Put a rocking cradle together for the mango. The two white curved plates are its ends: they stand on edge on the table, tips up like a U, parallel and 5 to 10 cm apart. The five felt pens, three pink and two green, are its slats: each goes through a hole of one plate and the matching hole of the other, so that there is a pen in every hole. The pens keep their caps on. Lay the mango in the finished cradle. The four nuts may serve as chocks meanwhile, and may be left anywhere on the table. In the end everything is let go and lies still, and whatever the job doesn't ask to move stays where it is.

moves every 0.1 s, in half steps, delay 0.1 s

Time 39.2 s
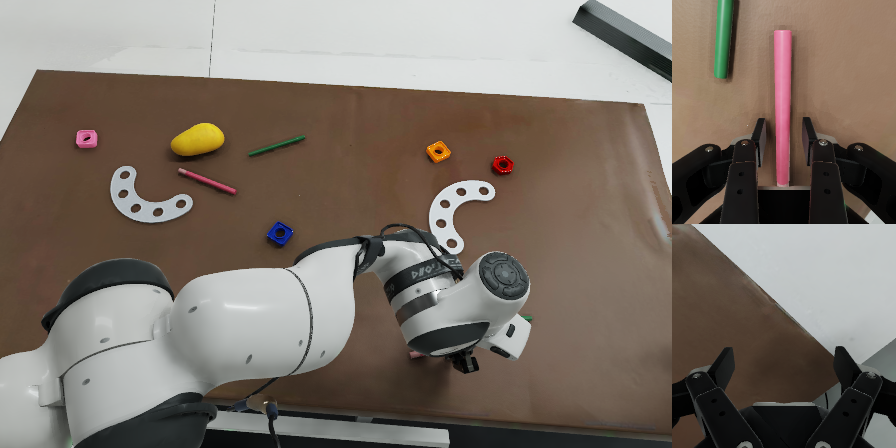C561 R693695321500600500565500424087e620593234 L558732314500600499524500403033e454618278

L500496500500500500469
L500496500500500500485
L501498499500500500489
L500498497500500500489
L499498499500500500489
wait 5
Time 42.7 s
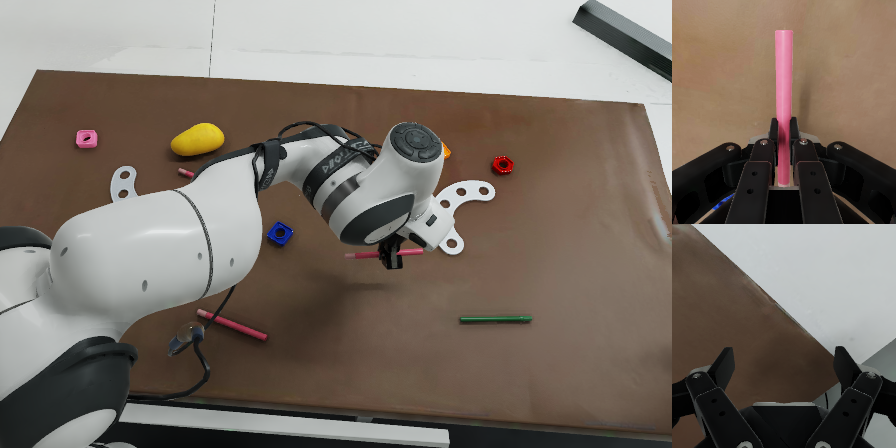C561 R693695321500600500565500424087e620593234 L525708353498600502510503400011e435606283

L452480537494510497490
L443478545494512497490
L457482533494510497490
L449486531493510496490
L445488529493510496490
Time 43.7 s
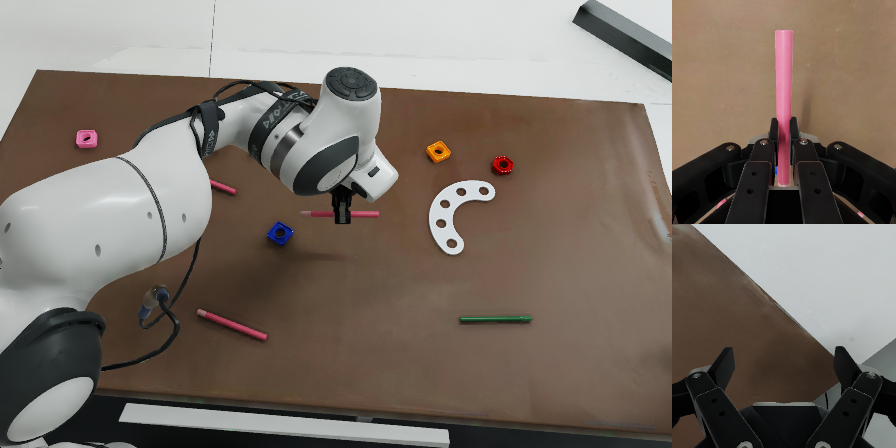C561 R693695321500600500565500424087e620593234 L504702370497600502502502400011e427603284

L439506499496510493490
L436510497497510491490
L432514492499512493490
L421520489499512493490
L440516488499510493490
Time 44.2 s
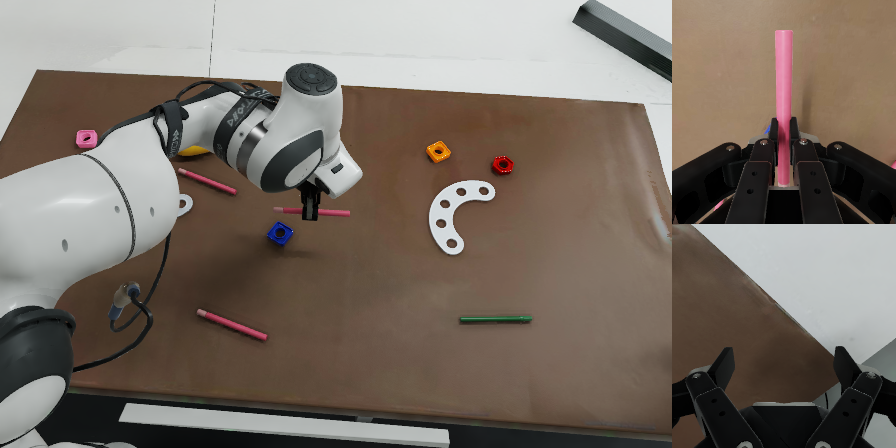C561 R693695321500600500565500424087e620593234 L490704372496600500497500400011e422601282

L435514487499510493490
L431514488500510492490
L421518489500512492490
L439514491500510492490
L435514489500510492490
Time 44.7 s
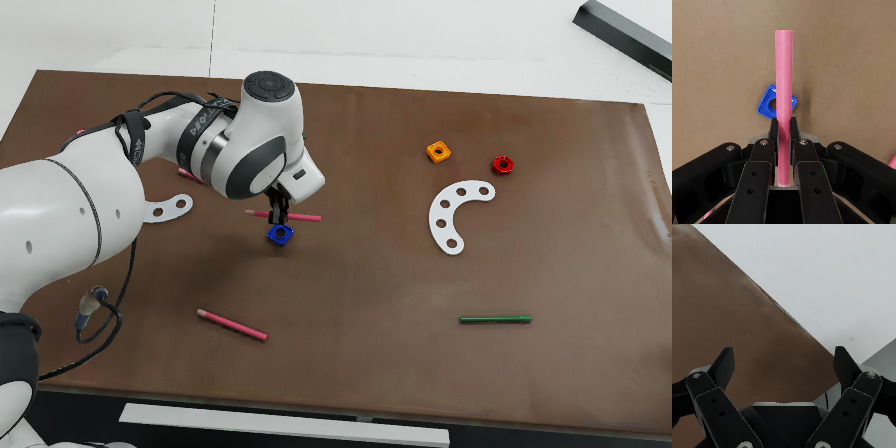C561 R693695321500600500565500424087e620593234 L475707371496600500493499400011e416598278

L432512489500512492490
L422516490500512492490
L442512491500510492490
L438512492502510493490
L435512492502510493490
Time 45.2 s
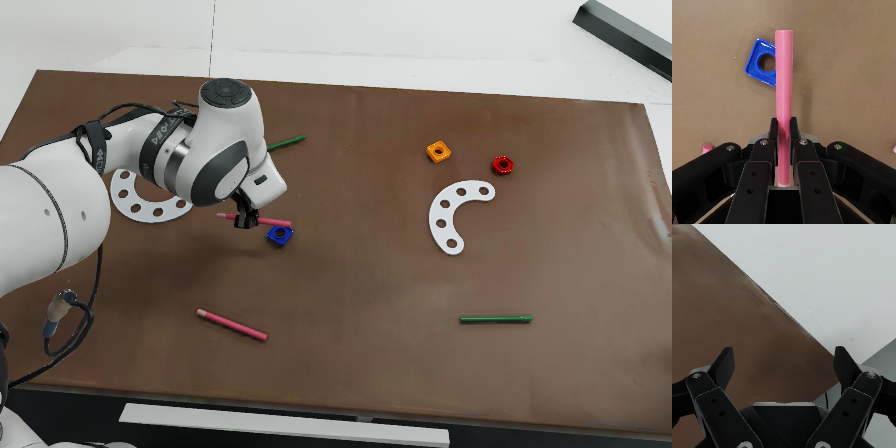C561 R693695321500600500565500424087e620593234 L462710371497600499489499401011e411596275

L424514492502512493490
L439510494502510493490
L435510495503510494490
L432510495503512494490
L421512495503512494490
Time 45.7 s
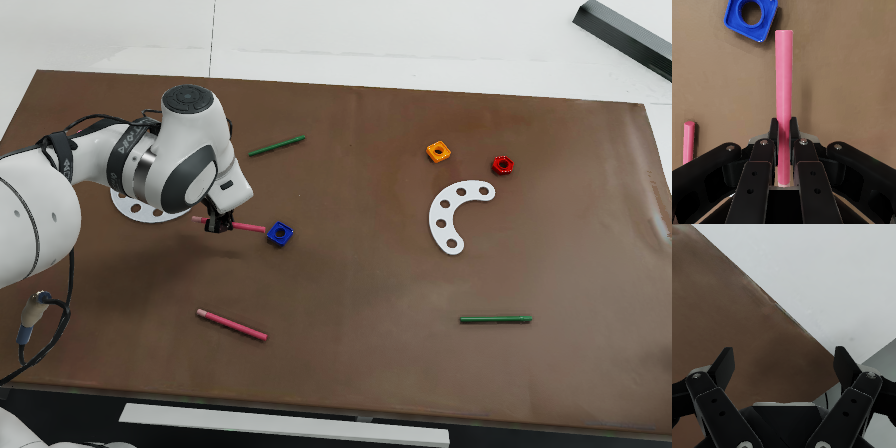C561 R693695321500600500565500424087e620593234 L449713370497600498485498401011e407595272

L438508498504510496490
L432508498504510496490
L429508498504512496490
L417512499504514496490
L434508499506512497490
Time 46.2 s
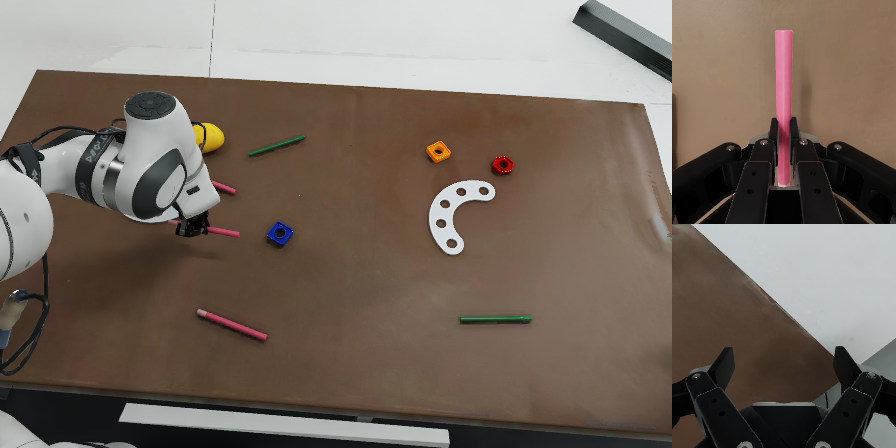C561 R693695321500600500565500424087e620593234 L435717369499600497481497402011e403594270

L429508501506512497490
L425508499507512499490
L412510500507514499490
L431506502506512500490
L426508501506512500490
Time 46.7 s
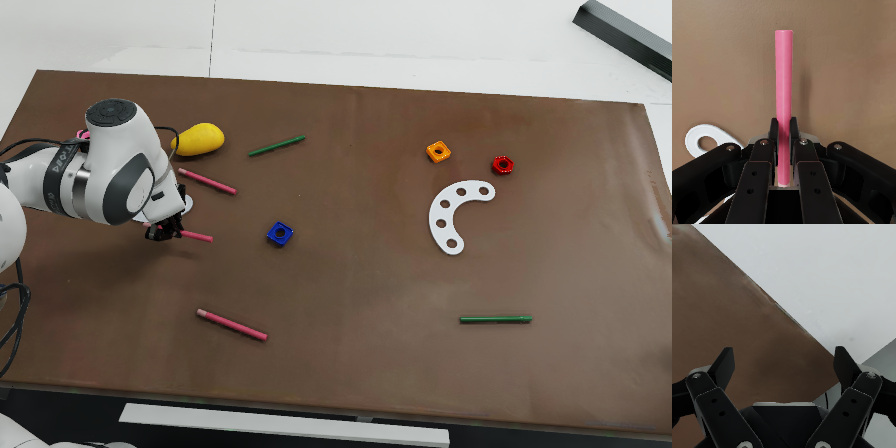C561 R693695321500600500565500424087e620593234 L420720368500600497477497403011e400594269

L428510502506512500490
L425512502506512500490
L431510502506512500490
L446518504506510500490
L462522506506510500490
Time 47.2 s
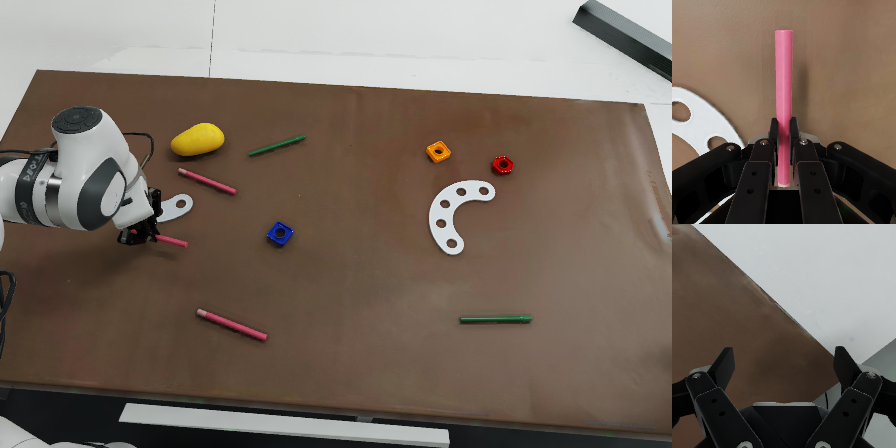C561 R693695321500600500565500424087e620593234 L408723367500600497474497404011e398594269

L473526506506510500490
L477526508506508500490
L480526511504508502490
L480524514504506502490
L483524516504506502490
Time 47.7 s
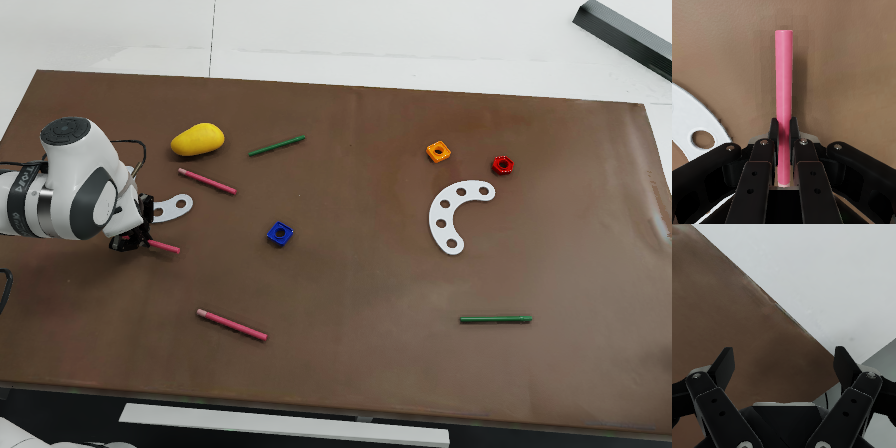C561 R693695321500600500565500424087e620593234 L404726366500600498471499404011e397594269

L487526518504506502490
L488524517
L491524517
L491520517
L491518517
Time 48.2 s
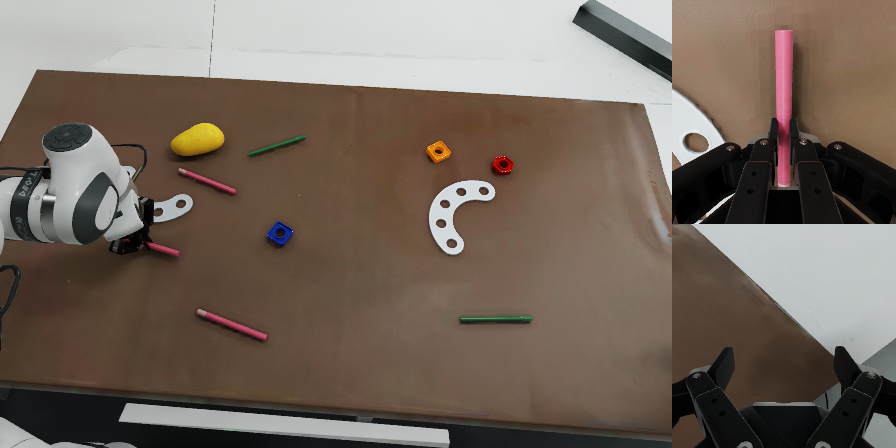C561 R693695321500600500565500424087e620593234 L403729366500600499470499404011e398594271

L491514517
L494512517
L494510517
L494510517
L494510514
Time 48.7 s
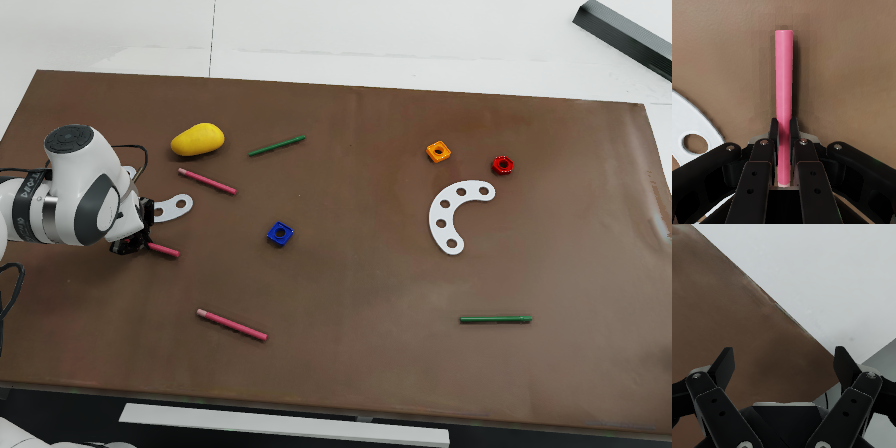C561 R693695321500600500565500424087e620593234 L403730366499600500470499405011e398594272

L497508511
L501504507
L503500506
L504500504
L504500504
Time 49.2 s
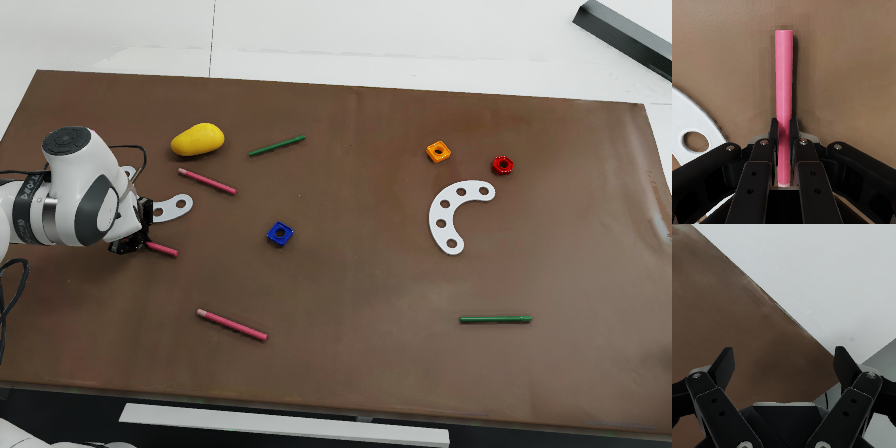C561 R693695321500600500565500424087e620593234 L402731367500600501469500405011e399595273

L501500504
hold
hold
hold
hold
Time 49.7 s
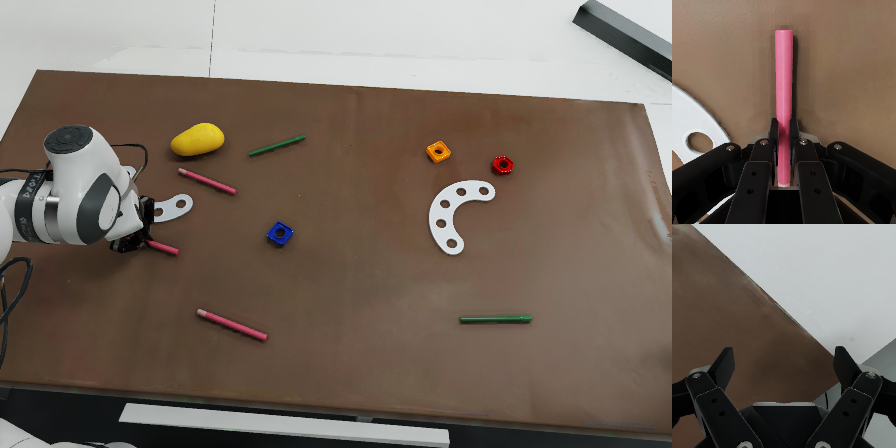C561 R693695321500600500565500424087e620593234 L402731368500600501469501405011e399595273

hold
L500500497497500500523
L500500497497500500523
L500500497497500500523
L500500497497500500511
hold
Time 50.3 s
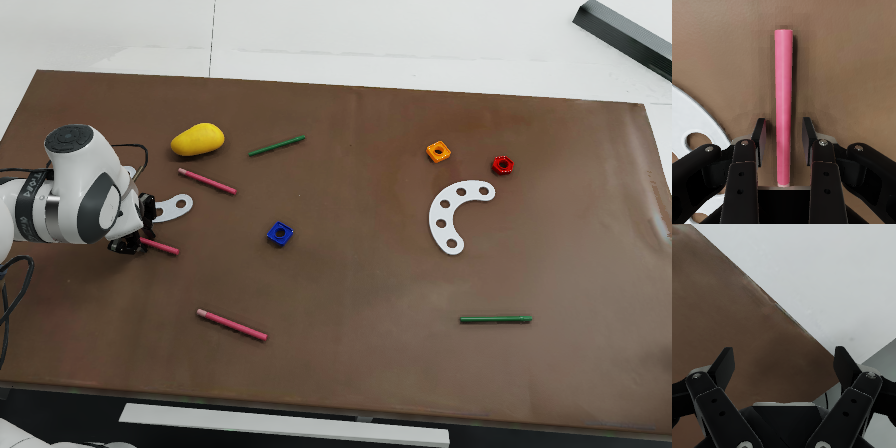C561 R693695321500600500565500424087e620593234 L402731368500600500469500405034e399595274

hold
hold
hold
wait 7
L500478500
L500458500
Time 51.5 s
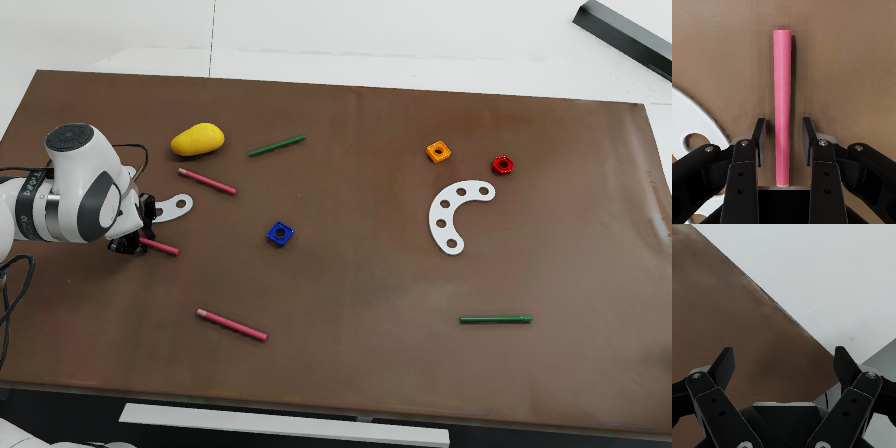C561 R693695321500600500565500424087e620593234 L402731368500600499469499405034e399595274

R474506516500502500460 L494444500503492500500
R451512532500506500460 L489434497503484500500
R428518549500510500460 L482432492503478500500
R436516540500508500463 L481446488504482502500
R434516543500510500479 L476450487503478503500
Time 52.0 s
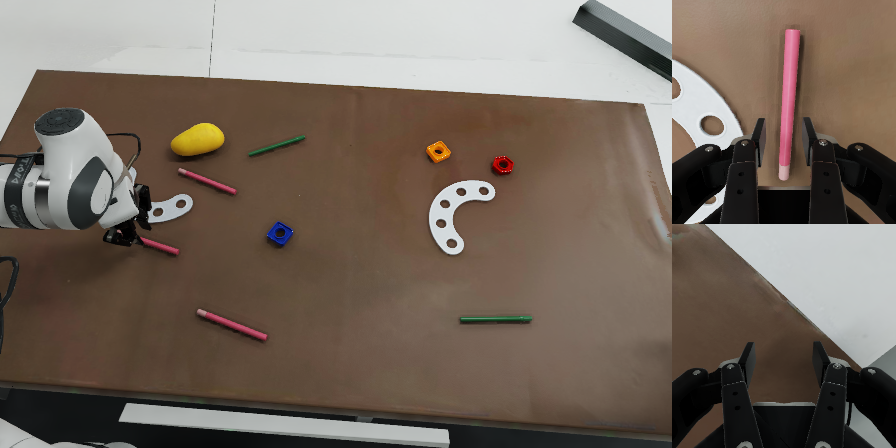C561 R689696324500600500564499423054e620593234 L402725369501600498473498404034e398594271

R432516542501512501486 L472452485504472504500
R425518549501516501500 L468450486503468506500
R438514539501512501500 L473458489503474506500
R434516543503514503500 L472456488503474506500
R431518546503516503500 L469456488503472506500
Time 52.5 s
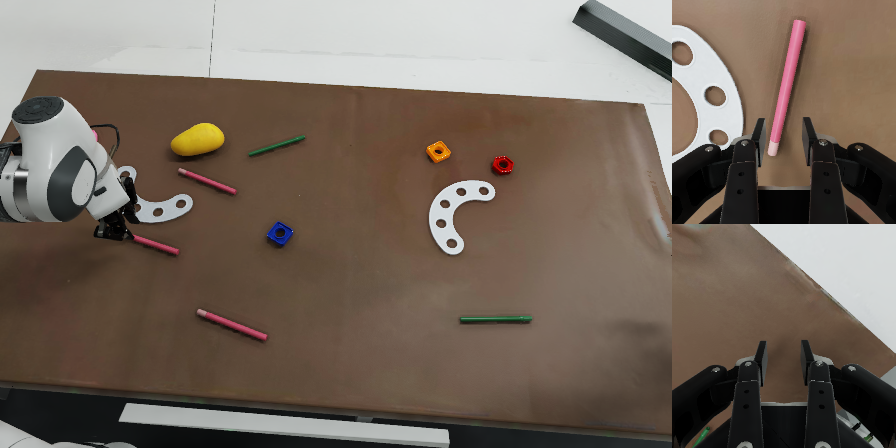C561 R675699333502600499558498418033e618593236 L399718369502600498490499401034e395593266

R421520553501518504500 L466452488503468506500
R434518543501514504500 L471458489503474506500
R431518543501514504500 L469456488503474506500
R427520542501516504500 L466456488504472507500
R415522544503518506500 L464452488504468507500
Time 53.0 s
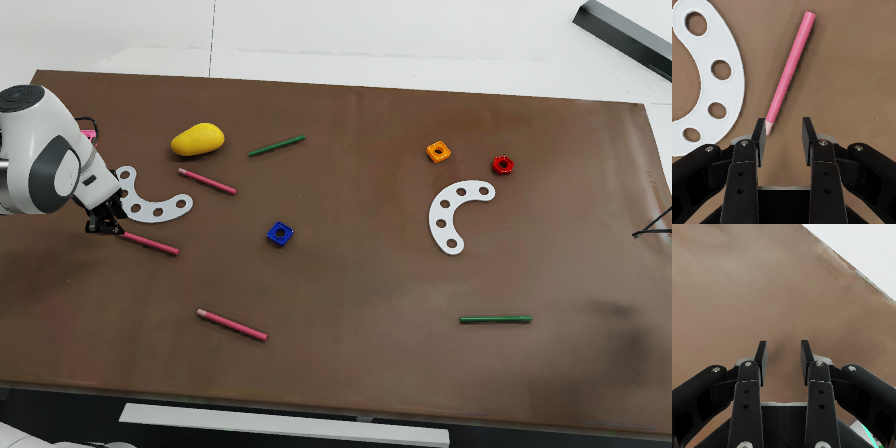C561 R664702340503600499551498414033e617592239 L395712369503600498506498400034e394593263

R430518536501514507500 L469460488504474507500
R424518527501516507500 L469458488503474506500
R419518519500516506500 L468456486503470506500
R405520515501518504500 L464454488503466506500
R420516512503514506500 L469460488504474507500
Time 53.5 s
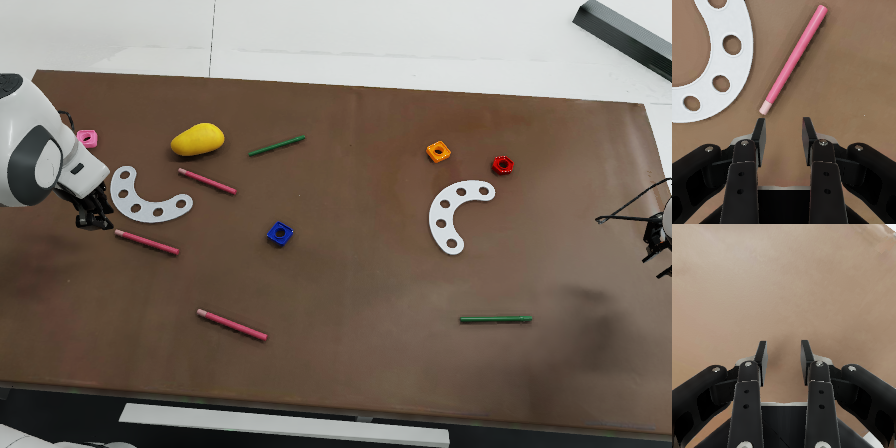C561 R651706345503600499543498410033e615592242 L391706368503600498523498403034e393593259

R416516502503514506500 L468460486504474507500
R414514490503516506500 L468458486503472509500
R402512483504518507500 L464454485501466507500
R416504483504514507500 L469460488501474507500
R412500476505514509500 L466460488503474509500
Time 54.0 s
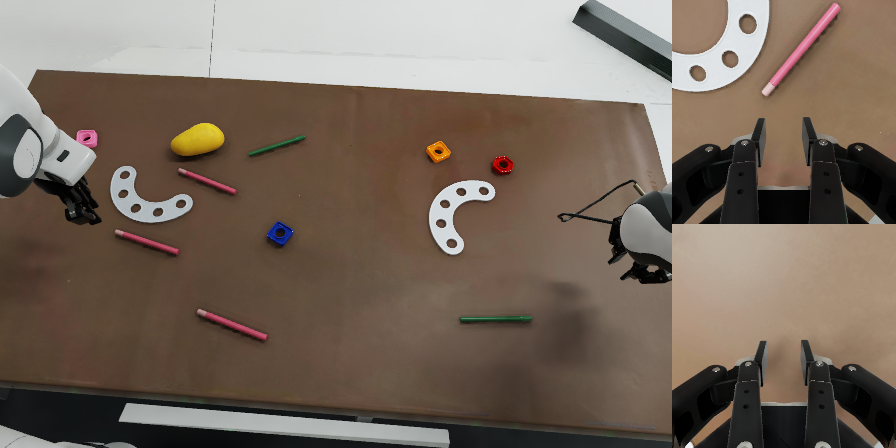C561 R637710346504600498535497406033e614592242 L387701368503600498539497408034e392593256

R409498470505516509500 L466458488503470509500
R399500463505518509500 L465456486503466509500
R415496468505514509500 L471462486503474509500
R412496467505514509500 L468460486503474509500
R409498465505516509500 L467458485503470509500
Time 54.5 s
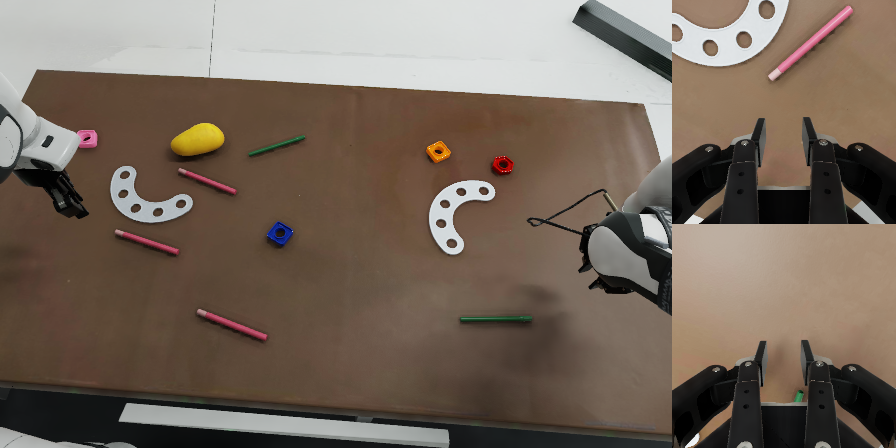C561 R624713342504600498527497404033e613592238 L383695368503600499553497416034e392593254

R399500463504518507500 L462454486503466509500
R415498468504514507500 L468462486503472509500
R412500467504514507500 L468460486503472509500
R408500466505516509500 L467460485503470509500
R398502461505518509500 L464456485501466510500
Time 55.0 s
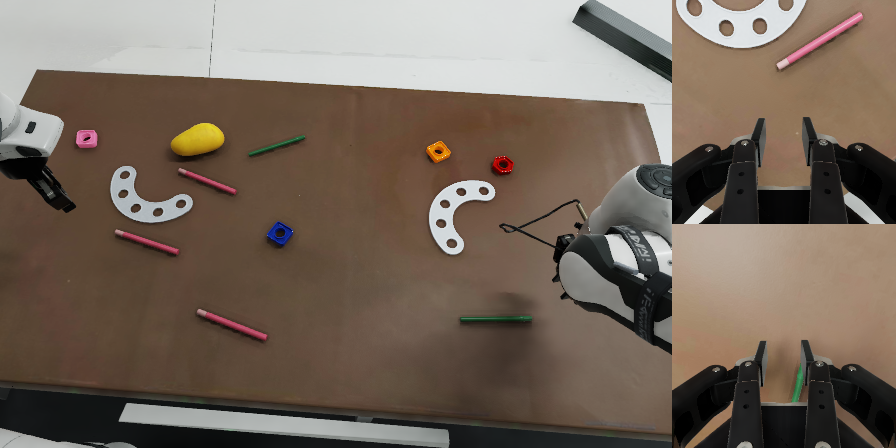C561 R610715337504600498519498402033e612592234 L379689368504600499567497426034e391593253

R416498466503514509500 L468462486501474510500
R415500465503514509500 L467462485501472510500
R419500466503514509500 L468462486503472509500
R418502468504514507500 L467464485503472509500
R423502468504514507500 L468466486503474509500
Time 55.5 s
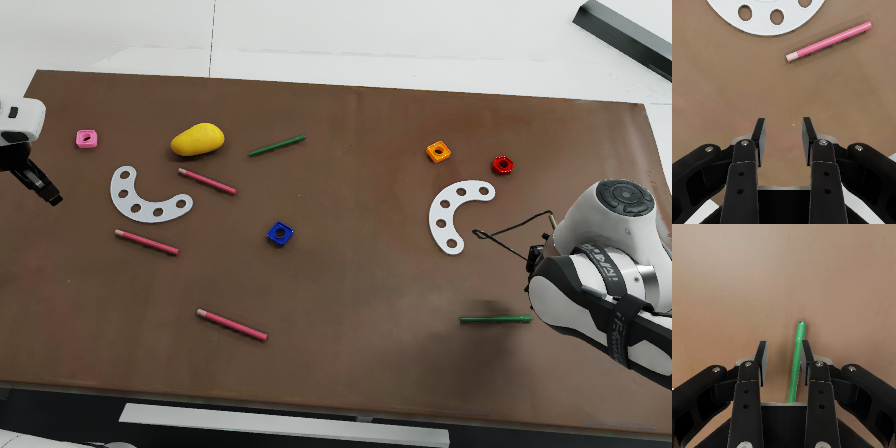C561 R598717333504600499512498401033e611592232 L375684367503600499577497436034e391593252

R440498474503512509500 L474472486501480510500
R454500477503510509500 L475472485500482508500
R462504480503508509500 L475472485500486508500
R467506482503506509500 L474472486501486510500
R467508482501506507500 L474474486503488509500
